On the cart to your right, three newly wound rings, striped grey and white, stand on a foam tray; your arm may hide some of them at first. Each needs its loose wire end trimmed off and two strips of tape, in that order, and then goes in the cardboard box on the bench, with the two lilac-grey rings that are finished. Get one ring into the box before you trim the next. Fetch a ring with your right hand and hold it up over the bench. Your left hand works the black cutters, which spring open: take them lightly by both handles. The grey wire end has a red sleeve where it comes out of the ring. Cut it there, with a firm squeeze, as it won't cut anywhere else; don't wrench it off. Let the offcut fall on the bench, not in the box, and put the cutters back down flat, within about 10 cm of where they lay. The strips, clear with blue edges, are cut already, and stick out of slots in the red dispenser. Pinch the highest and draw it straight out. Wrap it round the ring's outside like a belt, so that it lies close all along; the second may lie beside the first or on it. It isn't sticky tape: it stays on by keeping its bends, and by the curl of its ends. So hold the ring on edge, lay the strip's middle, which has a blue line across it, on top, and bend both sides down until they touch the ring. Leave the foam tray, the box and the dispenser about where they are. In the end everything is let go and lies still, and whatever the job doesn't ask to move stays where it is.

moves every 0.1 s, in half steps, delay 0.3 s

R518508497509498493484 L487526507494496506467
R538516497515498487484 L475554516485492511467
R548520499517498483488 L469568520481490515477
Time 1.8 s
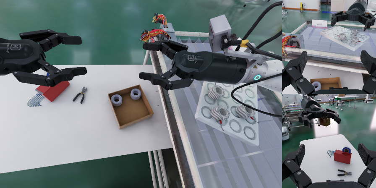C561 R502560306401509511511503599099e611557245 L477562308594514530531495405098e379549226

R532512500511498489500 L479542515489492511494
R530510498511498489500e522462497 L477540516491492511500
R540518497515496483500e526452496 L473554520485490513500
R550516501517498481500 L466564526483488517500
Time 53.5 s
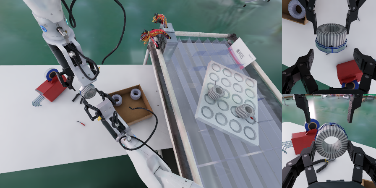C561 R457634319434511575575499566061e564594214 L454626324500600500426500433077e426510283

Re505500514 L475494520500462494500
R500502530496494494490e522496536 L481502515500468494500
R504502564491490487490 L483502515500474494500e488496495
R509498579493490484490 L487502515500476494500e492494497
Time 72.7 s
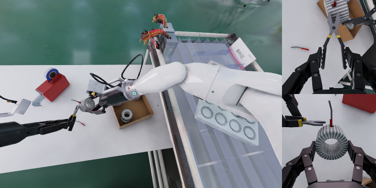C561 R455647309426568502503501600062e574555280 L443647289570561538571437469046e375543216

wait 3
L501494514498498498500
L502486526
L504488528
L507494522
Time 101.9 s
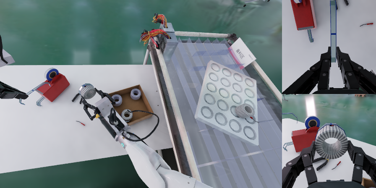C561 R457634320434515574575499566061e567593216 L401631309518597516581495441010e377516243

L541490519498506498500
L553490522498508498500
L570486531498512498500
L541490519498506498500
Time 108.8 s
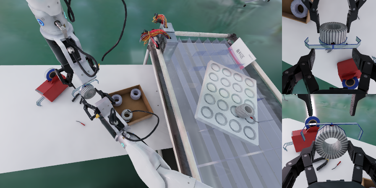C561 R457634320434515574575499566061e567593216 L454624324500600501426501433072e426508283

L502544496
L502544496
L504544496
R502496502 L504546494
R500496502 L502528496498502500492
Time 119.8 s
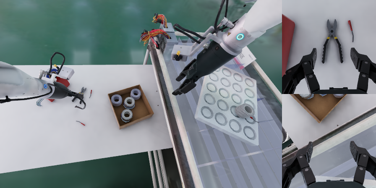C561 R553610318483598505538502592073e601508274 L433669334510591539597500474066e396534265

R559482490496526498500
R555486488498522498510
R565490484496526498509
R571490483496526498506e520478469
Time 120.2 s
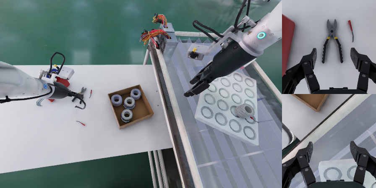C561 R565608315486599504554505584073e606504269 L433669334510591539597500474066e396534265

R571492483496526496500e518476469
R567490488498524498500
R567492486498522498500
R551496487498516498500
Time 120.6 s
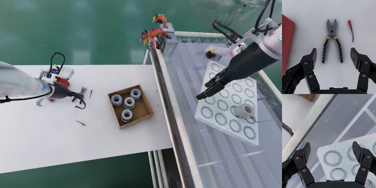C561 R579606311489599503568506573081e610501263 L433669334510591539597500474066e396534265

R549496489498516498500e507484482
R563498488498518498500e507482480
R569496489498520498500
R545498493500514500500
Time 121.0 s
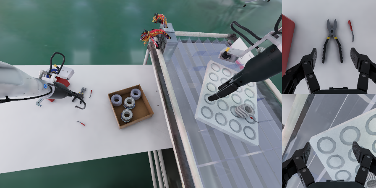C561 R591605308492600502578505563081e613500259 L433669334510591539597500474066e396534265

R549500489498512498500
R563500486498516498500
R571500483498518496500e505490484
R549500487498514498500e501486490
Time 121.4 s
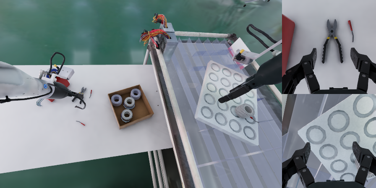C561 R602605306493600502585505553081e614499255 L433669334510591539597500474066e396534265

R544498495500514500500
R557498494500516498500
R567500484498518496500
R549502485498512498500
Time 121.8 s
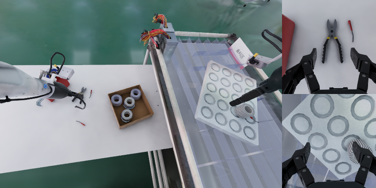C561 R615605303496600501590504544081e615498253 L433669334510591539597500474066e396534265

R541502489498510498500
R537502490500510498500e496492504
R533502490500510498500e494490504
R524498502502508500500
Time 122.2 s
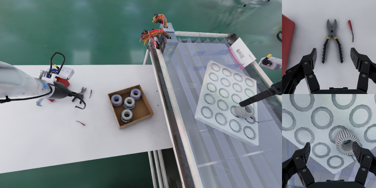C561 R626605302498600501594502534081e615498253 L433669334510591539597500474066e396534265

R520498503
R516500497498504500500
R512500497
R510500499500504500500
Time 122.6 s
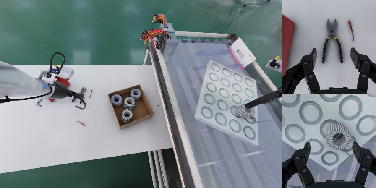C561 R633606300499600501596501529081e615497254 L433669334510591539597500474066e396534265

R510500499
R512500497500504500500
R506500496e494492504
R500500500500546500500e494488504
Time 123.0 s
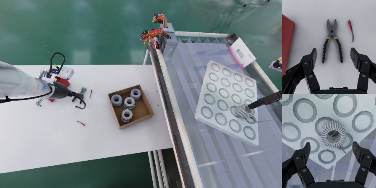C561 R637606299499600500597500526081e614498256 L433669334510591539597500474066e396534265

R497496508502588500500
R496498506502596500500
R498498504500598500500
R498498504500596500500
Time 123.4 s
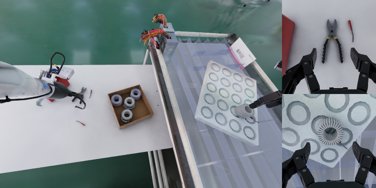C561 R638606298500600500600500500081e613497256 L433669334510591539597500474066e396534265

R498498502500598500500
R496500502500598500500
R496498504502596500500
R498498504502596500500
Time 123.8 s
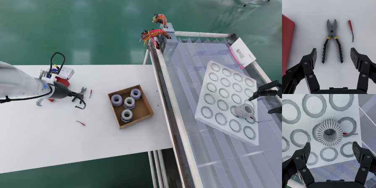C561 R638606298500600500572500430081e613496257 L433669334510591539597500474066e396534265

R498498504502598502500e502506500
R498500504500598502500e502508502
R500502498498598500500
R500500496498598500500
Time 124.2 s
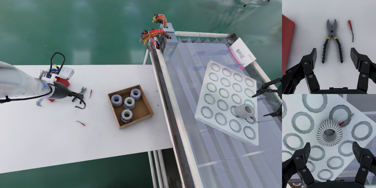C561 R638606299500600500504500400081e612495256 L433669334510591539597500474066e396534265

R496498502500596500500
R498498504502554500500
R498498504502508500500
hold
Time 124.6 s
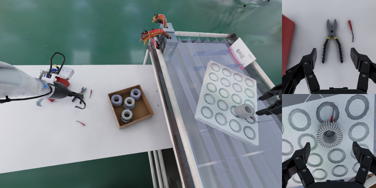C561 R638606298500600499433500426081e612496257 L433669334510591539597500474066e396534265

hold
hold
R500530502500496500500 L498528500
R502560502500490500500 L496556498
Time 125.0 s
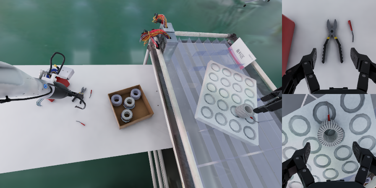C561 R638606299500600500423500436081e613496257 L433669334510591539597500474066e396535265

R500568498500488502500 L498562496
R498552498 L504544500
R496540498 L506530504
R496522500500500500464 L506514502500500498477
R496508500500502500464 L504504502500498498477
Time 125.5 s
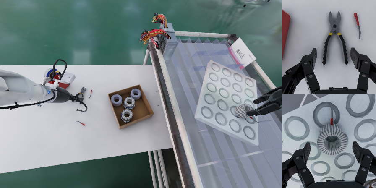C561 R638616299500600500427500431081e614500256 L432679333509592539597501475066e398541264

R498500500500500500474 L502500502500500500484
R500500500500500500485 L500500500500500500495
R500500500500500500485
R500500500500500500485
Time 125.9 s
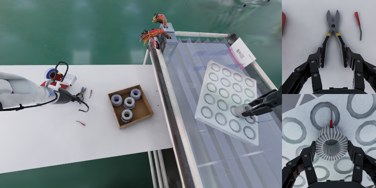C561 R638620299500600500427500431061e615501256 L433682334510591539597500475047e400543265

L500500500500500500507
R498452502 L491468513
R494404502500502502490 L482434527
R469420518502510502490 L478426533
R442462526502518502490 L482440523
R432478526502518502490 L485446515
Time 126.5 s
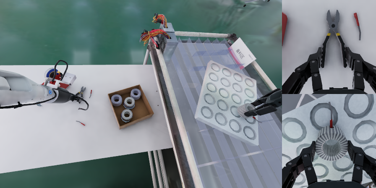C561 R638614298500600500427499432062e614499256 L432678335510591539597500474046e399541265

R463484518502510500490 L491466511
R463494520500510500490 L494470498500500496500
R444500522500518502490 L493460485499500492500
R428502527502518504490 L489448489501498488500e457478459
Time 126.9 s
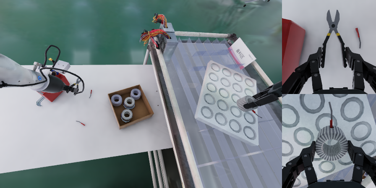C561 R627605302498600501419499441062e612493256 L429666340510591540597500475046e396530266

R452500521502512502490 L492464493501498492500e468492468
R454498521500512502490 L498480476501498486500
R440500524500518502490 L507488454501500480500
R428502525500518504490 L498488446502496476500
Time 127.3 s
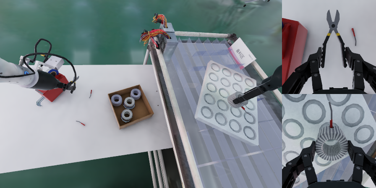C561 R617606306496600501412497452062e610490257 L427658338515591540596495474046e390527260

R451500519500512502490 L502488468501498482500
R453502519500512502490 L502488468499494482500
R438502522500518502490 L509488458501498480500
R428502525500520504490 L506492444499498480500
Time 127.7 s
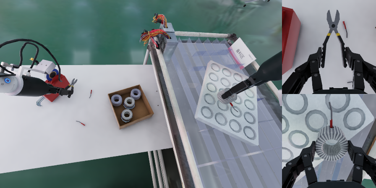C561 R606606310495600502407496464062e607488260 L428655330527588540595484472046e381528249

R451502519500512502490 L505494462499498486500
R451502519500512502490 L504492466499498486500
R438502522500518502490 L511490457501500482500
R426502525500518504490 L510494445499498482500
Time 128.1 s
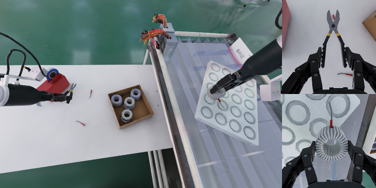C561 R594606314493600502403494477062e602486264 L429653321538583540592472472046e376532237

R449502517500512502490e483502519 L504494464497496488500
R449504515498512502490 L506492466499498488500
R441506516498518504490 L511490459501500484500
R426506521500520506490 L512494443497500482500
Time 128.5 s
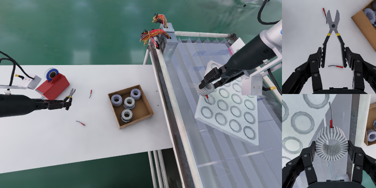C561 R583606319491600503401492490062e597484268 L432652312547579540588462471046e374535228

R449504515500512504490 L508494464499500488500
R447506510498514504490 L508492466499498488500
R435510512498522506490 L513490457499500486500
R425510515498520506490 L514492445497500486500
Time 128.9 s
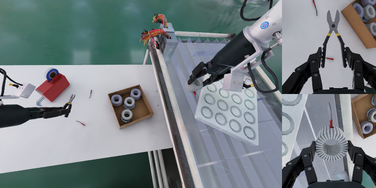C561 R571607322489599504401489504062e593485271 L434651303555574539583454470046e373536222

R451506507498510504490 L508494466499500490500
R449508507498512506490e489510513 L510494467499500488500
R437512508497522508490e489514515 L519490457501500484500
R427516507497522508490 L526490446497502482500
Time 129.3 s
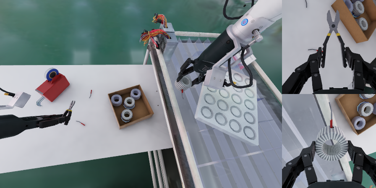C561 R560609324486599503403486518062e588485275 L437649294561569538579446470046e373538217

R430518503495520510490 L523492484497500488500
R426518501495522512490 L523492522501500492500
R430518499495522510490 L522492532502500494500
R430520495493520510490 L511496517
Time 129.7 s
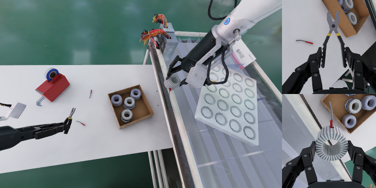C561 R548612326481598504408481533062e585486278 L440648285568563537573438470046e374540215

R430522493493522512490 L504498504
R434522492493520512490e497520512
R434522492493520514490e499526510
R433526489493520514490
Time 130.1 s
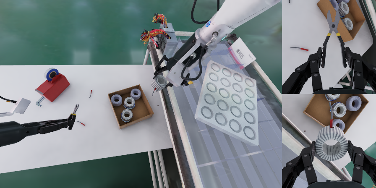C561 R533615326474597504417476549062e581488281 L443647289570560538571436470046e375543217

R439522488493520514490
R439522486491520513490
R435526484489520515490
R441526484491518513490
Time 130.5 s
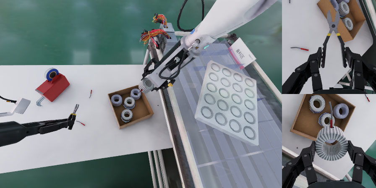C561 R520620325466594504428471563062e581493283 L443647289570560538571436470046e375543217

R439524484491518513490
R433526483489520515490
R439524482489518513490
R439524482489518513490
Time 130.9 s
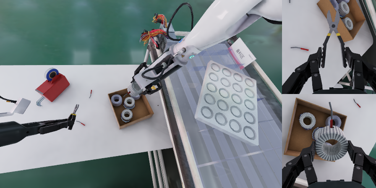C561 R508625322458590504441469575062e580497285 L443647289570560538571436470046e375543217

R433526483487520515490
R441524482487516513490
R441524482487516513490
R435524486487520515490
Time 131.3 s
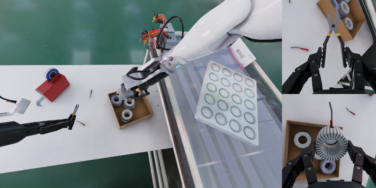C561 R496630319449586504456470585062e579504287 L443647289570560538571436470046e375543217

R439524484487518515490
R439524482485516513490
R435526484483518515490
R439522486485516513490
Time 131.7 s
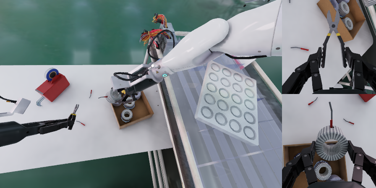C561 R484635316441581503470475592061e577513289 L443647289570560538571436470046e375543217

R441526482485516513490
R437524484485516513490
R443524482483516513490
R465512490489510507490
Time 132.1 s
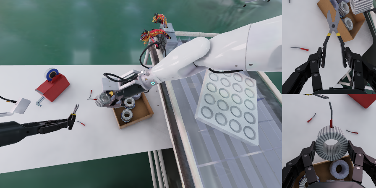C561 R472640313434575502484483597061e575523290 L443647289570560538571436470046e375543217

R472512492492506505490
R468510494491508507490
R469512488492506505490
R473508490494504506490
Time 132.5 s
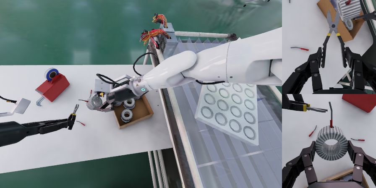C561 R463644311429571502494491599061e573532289 L443647289570560538571436470046e375543217

R476504494496504506490
R483506491496504504490
R482506495496504502490
R482504497496504504490
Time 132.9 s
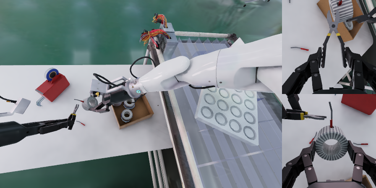C561 R458646310427568502498495600061e571537289 L443647289570560538571436470046e375543217

R482504495496504504490
R488504495
R490500497
R494498500
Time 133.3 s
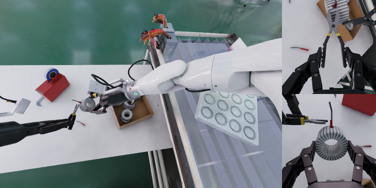C561 R455647309425567502501498600061e570540288 L443647289570560538571436470046e375543217

R496498500
R496498500
R496498500
hold
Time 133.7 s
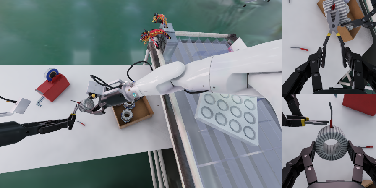C561 R454647309425566502502499600061e569541288 L443647289570560538571436470046e375543217

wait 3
L503496510
L505492522502502498500
L506492524
L507496520
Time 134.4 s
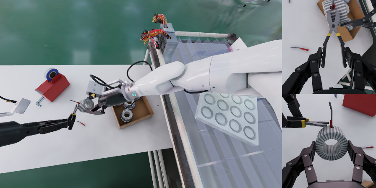C561 R454647309425566502502499600061e569541288 L443647290570560538571436470046e375543217

L505498510500500500490
hold
L502502498500500500460
L502500496500500500460
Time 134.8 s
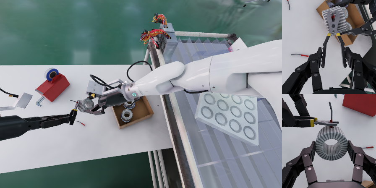C561 R454647309425566502502499600061e569541288 L444645294571559538570436469045e375544220

L504500498500500500469
L504500498500502500472
L504500498500502500472
L504498498500500500472
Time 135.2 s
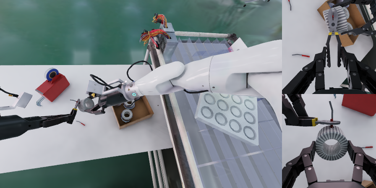C561 R454647309425566503502499600061e569541288 L444646294571560538571436469029e375544220

L502498498500500500514
L502500498500500498514
L502500498500500498510
L496502502
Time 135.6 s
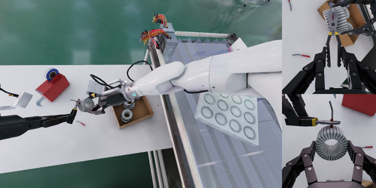C561 R454647309425566503502499600061e569541288 L444646294570560538571437469030e375544220

L494500504
L494500504
L496500504
L480508503499500510500
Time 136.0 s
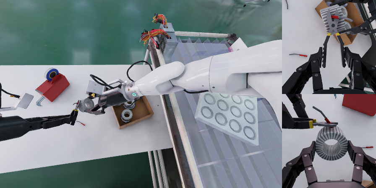C561 R454647309425566502502499600061e569541288 L445645293571559537570436468043e375544220

L464512502497498520500
L464516528496498526500
L474518554496500528500
L481514567498502528500
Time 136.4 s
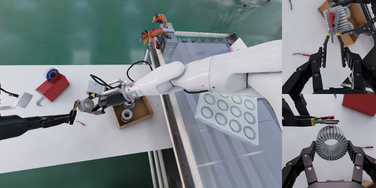C561 R454647309425566502502499600061e569541288 L443646294568562538573439469043e375542220

R498494524502510506490e519522487 L482516565498504528500
R495488546505522510490e534536478 L482518565498504530500
R505496548505524508490 L484516561500502528500
R505494548507524511490 L488516563498504528500
